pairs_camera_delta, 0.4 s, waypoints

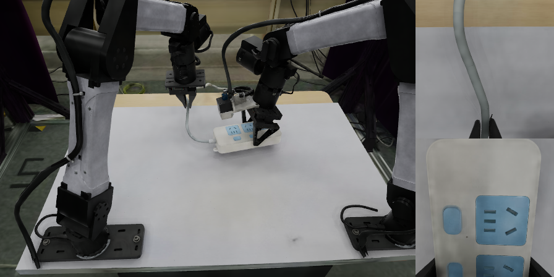R 113 -16 753, -24 77 59, -23 -63 74, 72. L -55 -96 808, 3 66 75, 100 -5 0, 7. Camera 562, 1 -72 -69

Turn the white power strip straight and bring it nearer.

R: position x=+5 y=+33 z=+5 rotation rx=-0.3 ry=+9.3 rz=+7.1 grip=-26 | L: position x=-2 y=-8 z=+24 rotation rx=-0.3 ry=+4.6 rz=+4.2 grip=-7
